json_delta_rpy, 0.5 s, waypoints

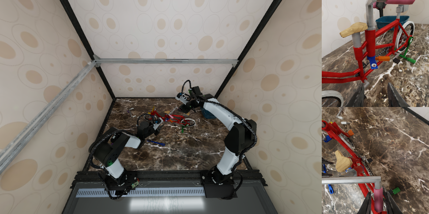R 423 -96 197, 32 50 -80, 74 -66 -12, 23. L 342 47 119, 64 -73 -25, -77 -62 -17, 34. Camera -55 63 793, 65 -1 -76, -1 -100 1

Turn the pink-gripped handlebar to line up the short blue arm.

{"right": {"position": {"x": 0.3, "y": -0.5, "z": -0.2}, "rotation": {"roll": -0.1, "pitch": 0.0, "yaw": -0.1}, "grip": 0.12}, "left": {"position": {"x": -0.1, "y": 0.0, "z": -0.1}, "grip": 0.38}}
